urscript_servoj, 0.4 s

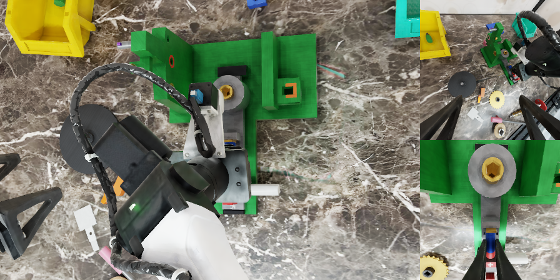R joints 48 120 93 -54 11 45, 315 0 48, 25 -1 -97, 5 -100 2, 15. L joints -7 64 57 -45 26 5, 284 205 206, 52 -48 -71, -42 -87 28, 94. Camera 299 -189 692, 7 32 -95, 3 -95 -32
servoj([0.8404, 2.0972, 1.6286, -0.9376, 0.1953, 0.7800]) # right
rq_move(215) # right
servoj([-0.1177, 1.1151, 0.9929, -0.7897, 0.4451, 0.0799]) # left
rq_move(0) # left

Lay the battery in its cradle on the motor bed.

servoj([0.8407, 2.0972, 1.6277, -0.9327, 0.2015, 0.7812]) # right
rq_move(156) # right
